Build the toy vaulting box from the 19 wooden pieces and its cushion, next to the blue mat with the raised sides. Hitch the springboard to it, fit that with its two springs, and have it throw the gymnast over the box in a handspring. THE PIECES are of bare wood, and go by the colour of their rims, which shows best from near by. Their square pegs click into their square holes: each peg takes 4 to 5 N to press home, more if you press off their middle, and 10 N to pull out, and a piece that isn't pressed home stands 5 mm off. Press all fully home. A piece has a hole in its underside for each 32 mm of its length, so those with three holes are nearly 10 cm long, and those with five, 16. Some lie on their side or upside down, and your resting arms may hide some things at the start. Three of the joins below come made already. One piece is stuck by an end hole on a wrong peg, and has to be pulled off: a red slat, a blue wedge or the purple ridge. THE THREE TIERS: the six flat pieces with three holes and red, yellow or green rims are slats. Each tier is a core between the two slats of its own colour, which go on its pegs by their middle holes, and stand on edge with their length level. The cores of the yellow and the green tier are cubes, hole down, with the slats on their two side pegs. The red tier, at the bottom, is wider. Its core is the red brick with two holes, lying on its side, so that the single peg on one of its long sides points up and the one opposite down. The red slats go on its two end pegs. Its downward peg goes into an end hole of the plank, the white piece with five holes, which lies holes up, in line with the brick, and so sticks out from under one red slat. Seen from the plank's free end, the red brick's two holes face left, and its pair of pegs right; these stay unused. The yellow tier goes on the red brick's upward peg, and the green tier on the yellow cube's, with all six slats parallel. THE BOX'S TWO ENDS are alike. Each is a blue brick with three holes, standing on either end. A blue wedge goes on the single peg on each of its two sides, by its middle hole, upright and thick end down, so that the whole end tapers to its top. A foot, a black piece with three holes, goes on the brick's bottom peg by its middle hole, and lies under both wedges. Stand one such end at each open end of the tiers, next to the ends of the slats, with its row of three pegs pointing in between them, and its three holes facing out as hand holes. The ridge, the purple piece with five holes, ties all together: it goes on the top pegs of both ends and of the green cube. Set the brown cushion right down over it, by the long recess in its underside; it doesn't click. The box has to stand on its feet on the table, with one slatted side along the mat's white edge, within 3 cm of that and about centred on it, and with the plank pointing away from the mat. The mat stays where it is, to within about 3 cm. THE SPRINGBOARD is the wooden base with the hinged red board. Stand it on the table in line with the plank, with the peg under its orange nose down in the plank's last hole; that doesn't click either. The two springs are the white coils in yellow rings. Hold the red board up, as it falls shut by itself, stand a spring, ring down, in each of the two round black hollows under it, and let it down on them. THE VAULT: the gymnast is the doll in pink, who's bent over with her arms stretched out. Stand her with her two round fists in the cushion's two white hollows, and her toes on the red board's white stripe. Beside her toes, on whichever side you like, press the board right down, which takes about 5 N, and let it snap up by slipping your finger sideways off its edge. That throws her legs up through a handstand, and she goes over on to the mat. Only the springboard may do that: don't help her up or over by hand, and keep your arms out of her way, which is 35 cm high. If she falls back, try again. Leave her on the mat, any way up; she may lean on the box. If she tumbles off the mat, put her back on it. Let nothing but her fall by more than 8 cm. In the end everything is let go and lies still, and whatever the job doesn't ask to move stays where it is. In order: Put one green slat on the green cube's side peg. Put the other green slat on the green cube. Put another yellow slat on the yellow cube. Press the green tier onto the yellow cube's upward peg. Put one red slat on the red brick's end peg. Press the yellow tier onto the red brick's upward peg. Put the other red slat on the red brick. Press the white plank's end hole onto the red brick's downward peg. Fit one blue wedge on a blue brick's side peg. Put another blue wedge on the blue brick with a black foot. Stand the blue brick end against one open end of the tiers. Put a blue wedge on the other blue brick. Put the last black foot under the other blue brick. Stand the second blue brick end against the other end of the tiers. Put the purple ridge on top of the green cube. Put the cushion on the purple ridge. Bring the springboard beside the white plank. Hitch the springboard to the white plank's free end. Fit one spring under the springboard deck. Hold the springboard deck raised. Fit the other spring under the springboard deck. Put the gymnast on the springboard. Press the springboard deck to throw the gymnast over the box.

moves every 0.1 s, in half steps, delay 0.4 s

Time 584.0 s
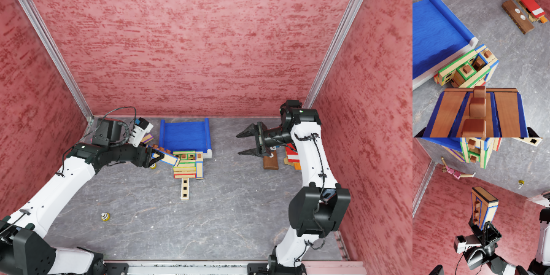C549 R527647372415550513505533406056 L455662373565565539569470434074

R506508501494500501500 L461536491500540544490
R504508504 L461538491498540544490
R502506504 L461538489496542543490
L463540489493544541490
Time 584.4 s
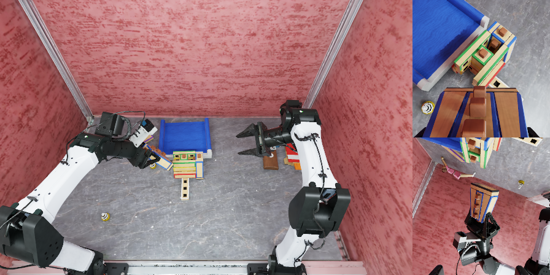C549 R527647372415550513505532406056 L450666375556576533562488423074

L463540489491546539490
L467544495487548537490
L474546498485548535490
L485558511485546531490
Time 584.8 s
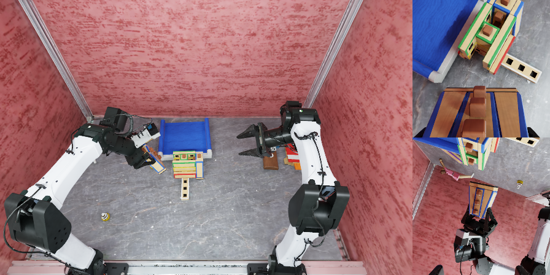C549 R528648373414550511505530405056 L446670377546585525547501412074

L496568520482544528490
L501560514484536521490
L515560513483528517490
L524556504485524513490
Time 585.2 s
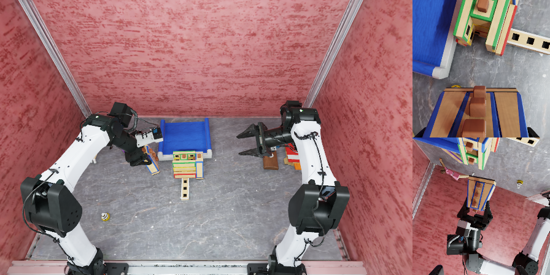C549 R528648373414550512505530405056 L444676382536592516527506404074

L529552506485520511490
L522548504485516511490
L520542498487512509490
L517534490487508507490
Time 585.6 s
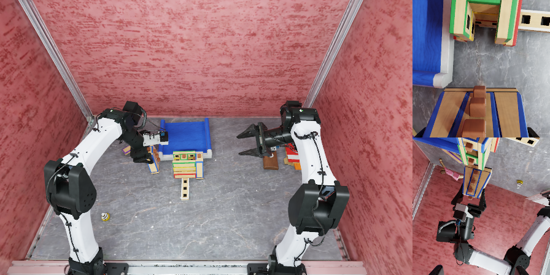C549 R528648373414550511505530405056 L447685388530595508512505401074

L515528485489506507490
L515524487488504505490
L511522487488504505490
L507522487488502505490
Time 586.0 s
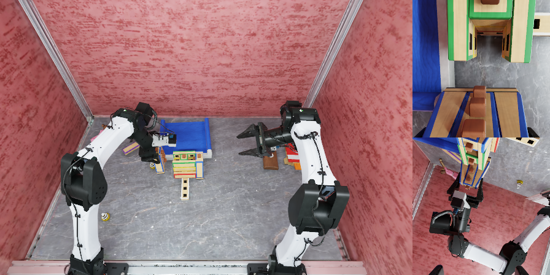C549 R528648373414550511505530405056 L451692391528596505506503400074

L507522485488502505490
L509520483488500505490
L511522483486500505490
L504520482486500505490
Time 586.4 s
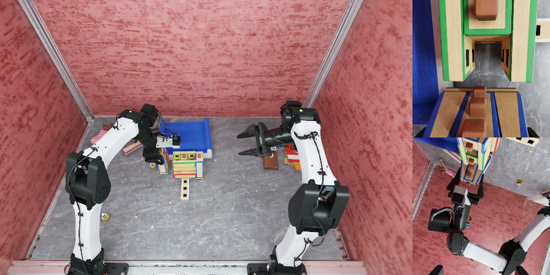C549 R528648373414550511505530405056 L455693392528596505503504400074

L498518482486498505490
L494514482486498505490
L494514482486498505490
L492514481486498505490
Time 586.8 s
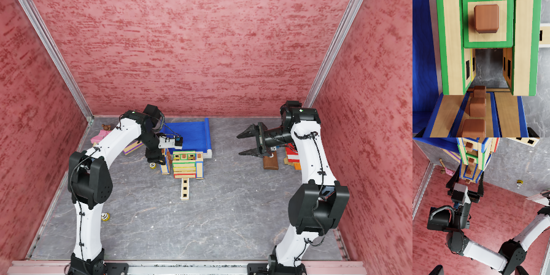C549 R528648373414550511505530405056 L457695392528596505502504400074

L492514481486498505490
L492514481486498505490
L492514481486498505490
L492514481486498505490
L492514481486498505490
L492512481488498505490
L494508482490500505490
L495502488494500503490
L497502490
L499502492
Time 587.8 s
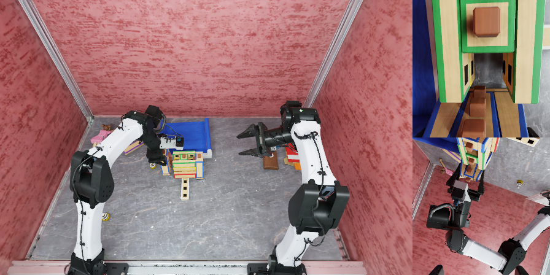C549 R528648373414550511505530405056 L457696392526596502503501400074

L499500492
L499502492
L499502492
L499500492
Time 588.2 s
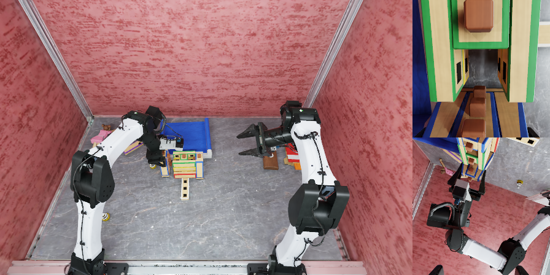C549 R528648373414550511505530405056 L456696391526597501503500400074

L499500492
L499502492
L499502492
L499502492
L499502492
L499502492
L501504494
L503508494
L510516495
L514524497500500500490
L516530499
L514532499
L510524503502498500490
L508520503
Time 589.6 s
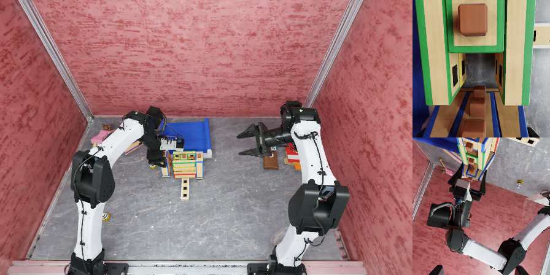C549 R528648373414550511505530405056 L458697390526597501503500400074

L510516503
L510512501
L508510501
L506510501
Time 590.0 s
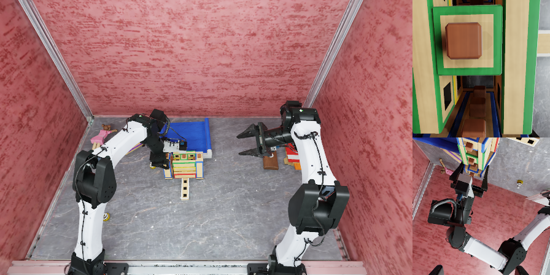C549 R528648373414550511505530405056 L460700390526597501503500400074

L504510502
L504510504
L504510504
L502510504
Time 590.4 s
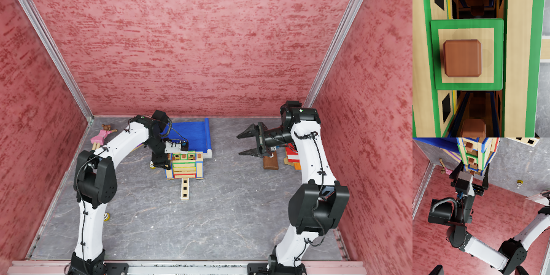C549 R528648373414550511505530405056 L461700390526597501503500400074

L502508504
L500508504
L500508504
L500506502
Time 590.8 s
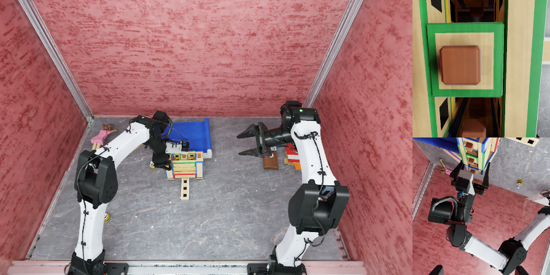C549 R528648373414550511505530405056 L462701390526597501503500400074

L500506502
L500508502
L500508502
L500508502
L500508502
L500506502
L500506502
L500508502
L500506502
L500508502
L500506500
L500506500
L500506500
L500506500
L500506500
L500506500
L500506500
L500506500
L500504500
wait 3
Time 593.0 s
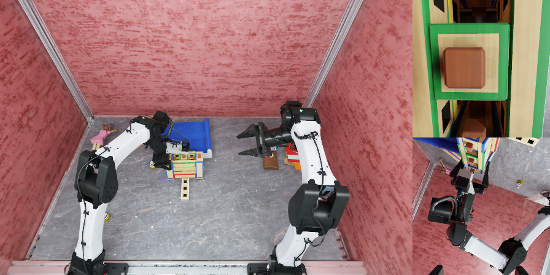C549 R528648373414550511505530405056 L462702390526597502504501400074

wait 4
L500502500500500498522
L500502500500500498522
L502502500500500498520
L502502496
L501502494
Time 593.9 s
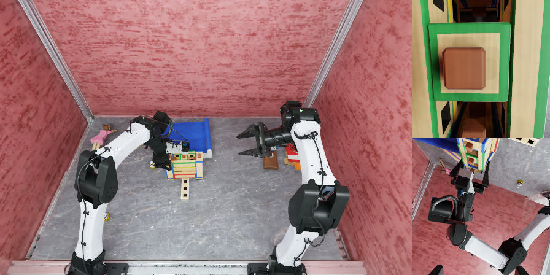C549 R528648373414550511505530405056 L462702390526597502504501400075

L499502494
L497492494
L496482494
L491466493
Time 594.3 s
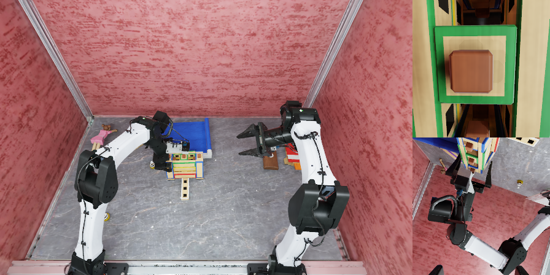C549 R528648373414550511505530405056 L462702391526597503504502400095

L489450493
L484428495
L476416496
L453398512503492494500
L436388526505484490500
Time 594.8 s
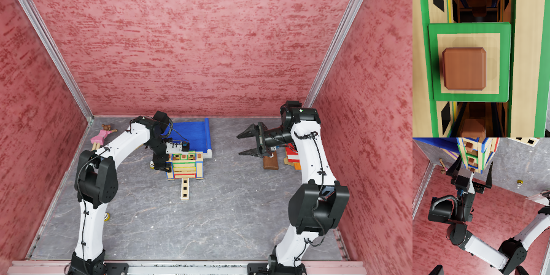C549 R528648373414550511505530405056 L462700390526597502504501400095

L429406538507476485500
L432430544507472483500
L445460537505474484500
L449478540502474482500
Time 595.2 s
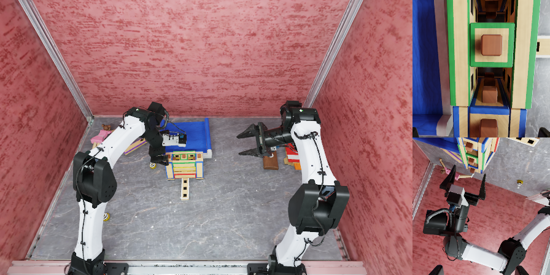C549 R528648373414550511505530405056 L457687395527596507508505400095

L448484551506474481500
L445486563510472479500
L444502567508470481500
L443512565506472481500
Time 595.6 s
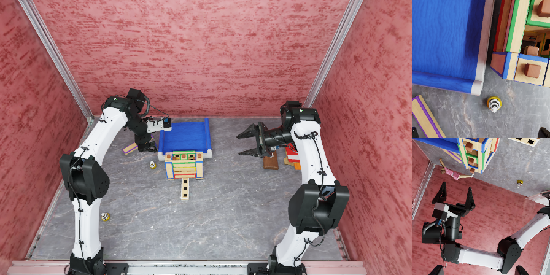C549 R528648373414550511505530405056 L445679402531594515523508403095

L445522563505474484500
L464514547505482486500
L464518543505482488500
L463522541505482486500
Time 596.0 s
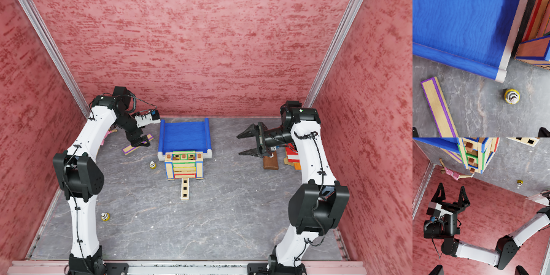C549 R528648373414550511505530405056 L434681410534591523539508408095

L454536544503480486500
L461538533499484488500
L458548530497484488462
L462550525497484488462
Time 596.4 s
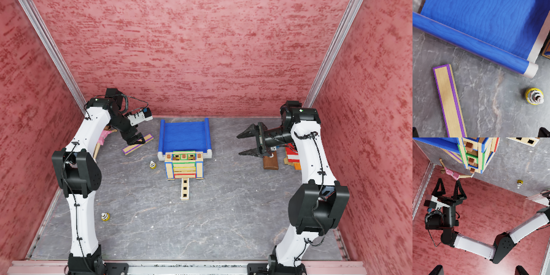C549 R528648373414550511505530405056 L427685417536589527549507413095

L464548525499484488480
L464546525499486490500
L470540523501488492500
L479532518501492492500
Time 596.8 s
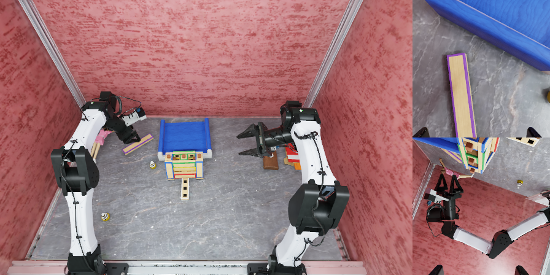C549 R528648373414550511505530405056 L419693421536589528557503418058

L487526513501494492500
L489520513501496492500
L491518509501496492500
L491516507501496494500
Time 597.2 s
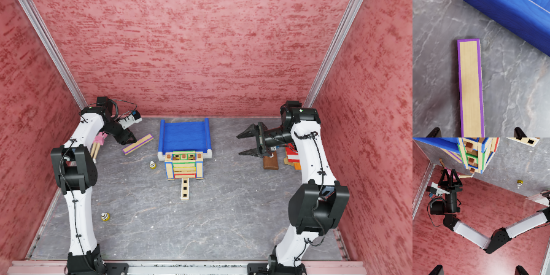C549 R528648373414550511505530405056 L414701423536589529563500422058

L492516505501498494500
L494516504501498494500
L496516504501498494500
L496514504
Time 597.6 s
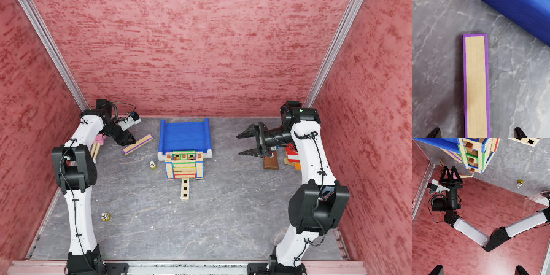C549 R528648373414550511505530405056 L412704424536588530564500423058

L496508504
L498504504
L498502502
hold
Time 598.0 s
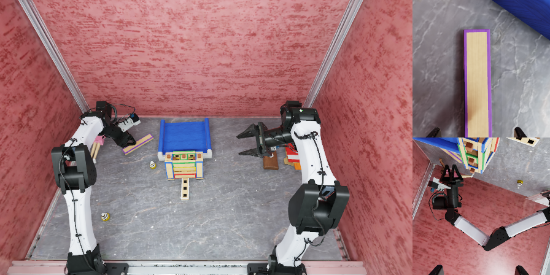C549 R528648373414550511505530405056 L412707424536588530565499424058

hold
hold
hold
L500508504
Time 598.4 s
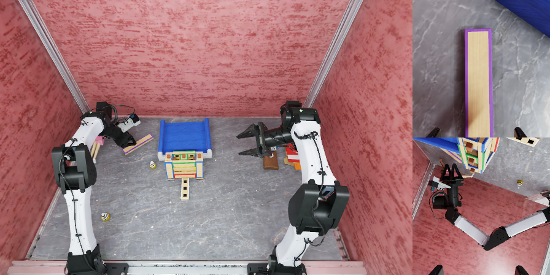C549 R528648373414550511505530405056 L412707424536588530565500424058

L504514506
L509522507
L511526507
L515528509
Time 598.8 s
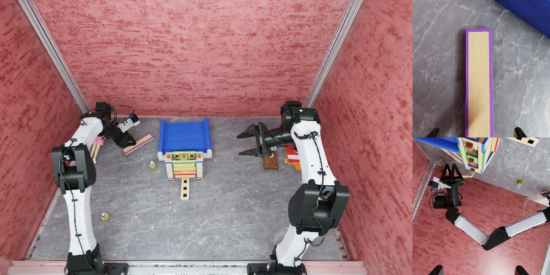C549 R528648373414550511505530405056 L411707425538587531565499424058

L517528511
L519528512
L521526512
L521522510
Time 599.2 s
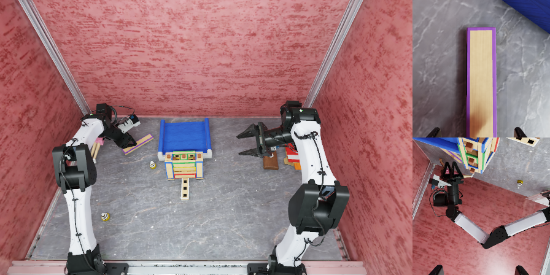C549 R528648373414550511505530405056 L411711426538587531566498425058

L517516509
L515514509
L513514509
L513514509
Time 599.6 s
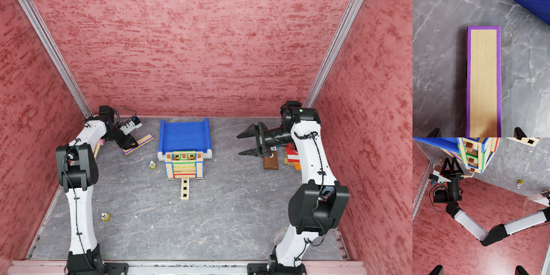C549 R528648373414550511505530405056 L413715427539587531566497425058

L515512509
L513510507
L511502507
L509498507
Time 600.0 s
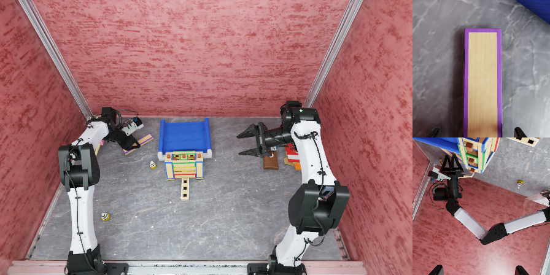C549 R528648373414550511505530405056 L414717428539587531566497425058

L508498505
L506498505
L508498505
L508498503
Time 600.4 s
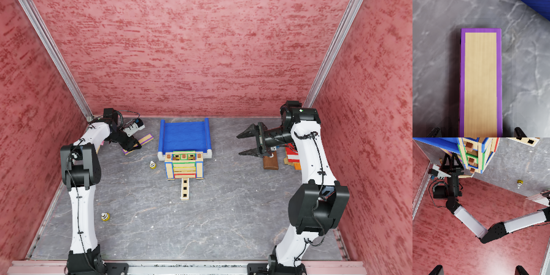C549 R528648373414550511505530405056 L415719428539587530566497425058

L508498503
L508498503
L508498503
L506498503
L506498503
L504498504
L502498504
L502498504
L502498504
L502498504
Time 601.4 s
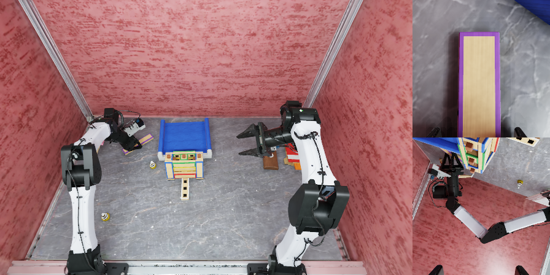C549 R528648373414550511505530405056 L416719428539587530565497424058

L500498504
L500498504
L500498504
L500498504
L498496504
L496496504
L496496504
L496496504
L496496504
L496496504
L496496504
L496496504
L496496504
L496496504
L496496504500498502460
L496498502500498502460
L498500500500498502462
L498502498498500502470
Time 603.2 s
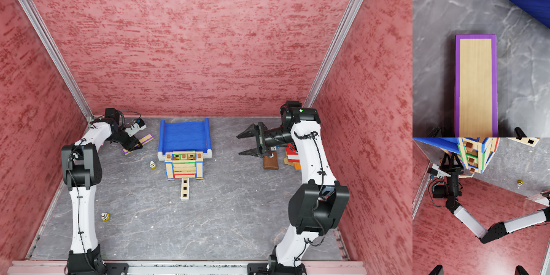C549 R528648373414550511505530405056 L416719428539587530565497424058

L500502498498500500470
L500500498500500500470
hold
hold
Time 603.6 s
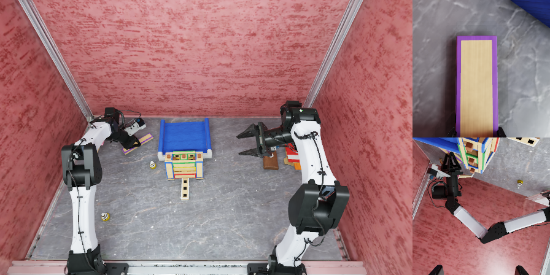C549 R528648373414550511505530405056 L415718429538587531566498425031

hold
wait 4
L500500496
L500500496
R496506498502498496500 L500486496
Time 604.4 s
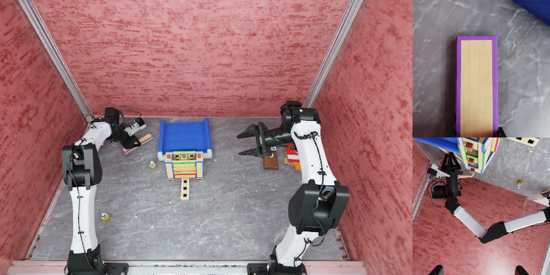C549 R528648373414550511505530405056 L416719429538587532566499425031

R492514497503496494500 L500474496
R483528493509492485500 L499446494
R477544488512490477500 L497418490
R471552484517488468500 L494394480
R473548484523488466500 L490380473504502502490
R479542490527492466500 L487374463506504501490
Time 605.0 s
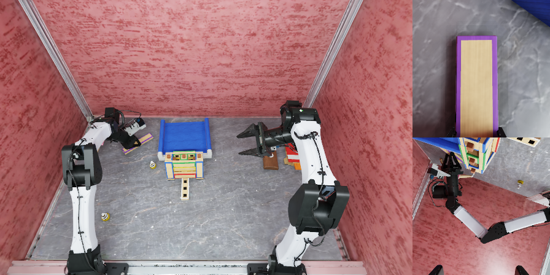C549 R528649373415551512506531405056 L416718429538587530566498425031

R481544494527494466500 L482378449508506503490
R484546497529494465500 L474390436510506503490
R484544501529496465500 L474408426508506501490
R485542507533498467500 L481424421508510501490
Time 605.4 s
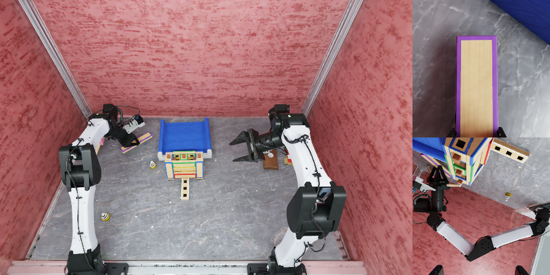C549 R521657370421560508518535408056 L416709425538588528565495424031

R485540509535498467500 L493432422510512501490
R485538513535500469500 L503440421510514501490
R485534517538500471500 L529440435516520503490
R484534521540502473500 L550438452520526504490
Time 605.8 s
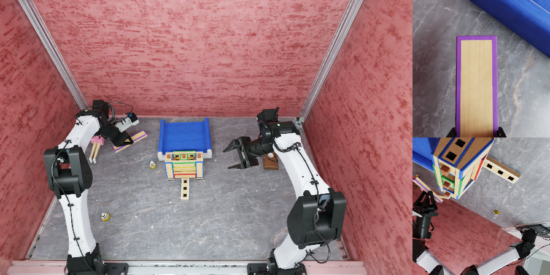C549 R517664367429570510528541413056 L412697414537588528564497424031

R484530523540502473500 L563442462522528504490
R482524528544504474500 L580446475522532504490
R481520532546506478500 L585450485522530504490
R481518534546508480500 L582452493522528504490
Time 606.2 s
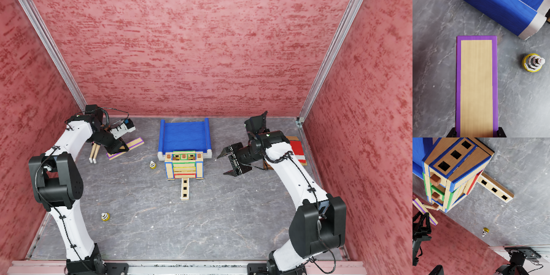C549 R512671366438577516538547420056 L414692401538589526560499420031

R479514536549510482500 L582454497523528506490
R477508538551510484500 L580452501521526506490
R475504536553510487500 L579452503520524504490
R475496536553512491500 L579446505522524504490
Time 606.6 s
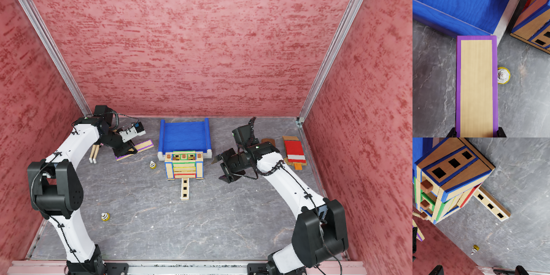C549 R508678365446580525546553428056 L428688397541588526546505411031

R473490536556514493500 L581442509524522502490
R471482537556516495500 L581442509524522502490
R471476533556518499500 L583444507524522500490
R470472529557520505500 L583446505524522500490
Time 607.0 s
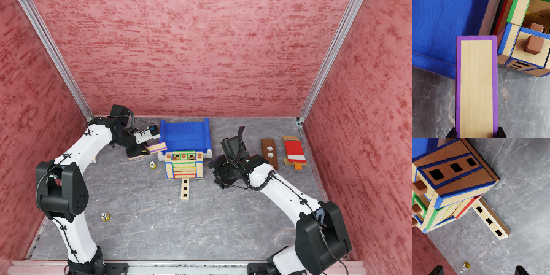C549 R502685365452580537551560438056 L442686395542588524533510406031

R472468526557520507500 L581452503522522500490
R474462520557522511500 L582460501522522500490
R478454520556522515500 L578470499520520498490
R483448517552524518500 L570482500518516498490
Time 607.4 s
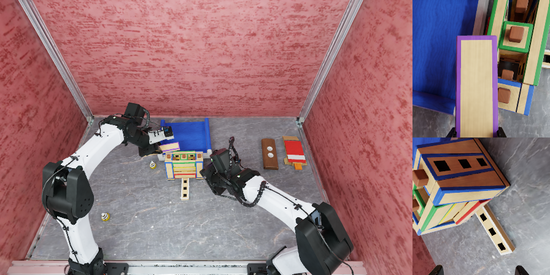C549 R497689364456574551554567449056 L457682393544586524521516404031

R490444521548522518500 L557486505516514499490
R494442519542522519500 L543496510514510499490
R497444514538520519500 L531506513512506499490
R499448512534518519500 L525510514512506499490
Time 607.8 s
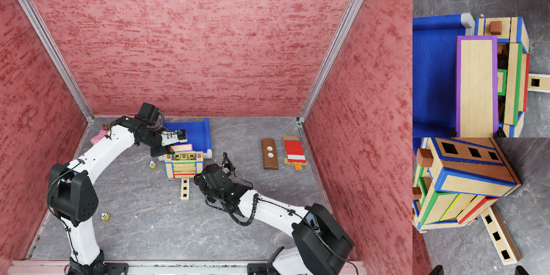C549 R492692361457564563553575460056 L470679389547585524509523403031

R501450510530518518500 L519512512510504499490
R503452512528516518500 L519510510510504499490
R503452512523516516500 L517506513508504497490
R505456510521514514500 L513506513508504497490
